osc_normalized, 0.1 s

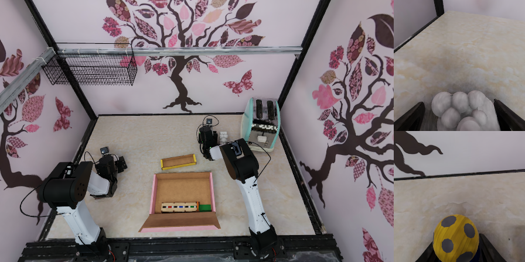R 589 -143 23, 91 -8 -41, -9 -100 0, 46. L 407 361 25, 84 32 -44, 35 -93 0, 86. Camera -143 -54 879, 65 -2 -76, -3 -100 0

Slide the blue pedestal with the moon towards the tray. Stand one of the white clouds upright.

[0.004, 0.002, 0.002, 0.000, 0.000, 0.000, 0.01, 0.000, 0.000, 0.000, 0.000, 0.000, 0.000, -0.85]
